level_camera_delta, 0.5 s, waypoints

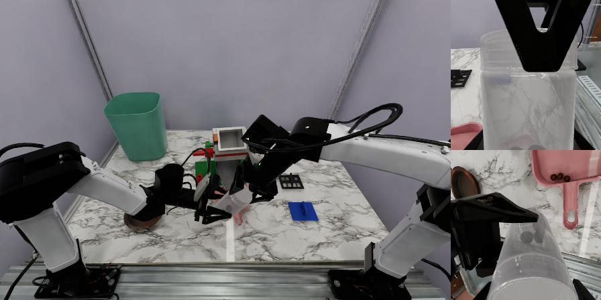R 52 439 334, -49 87 3, 87 49 -6, 62. L 15 499 341, 98 18 -8, -8 -1 -100, 63. Camera 636, 1 64 77, 100 -1 0

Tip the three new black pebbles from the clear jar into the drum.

R499499501556399497489 L499500501500500500475
